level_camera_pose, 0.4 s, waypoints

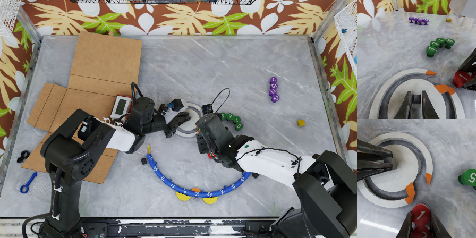R 99 821 314, -15 82 55, 97 1 26, 25. L 32 817 378, 87 34 35, 37 0 -93, 11. Camera 854, 0 91 41, 100 0 0
R525705328485582555597501526025 L508704344587534535537500407011

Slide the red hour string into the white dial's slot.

R521707343491584554599501515000 L508704344587534535537500407000
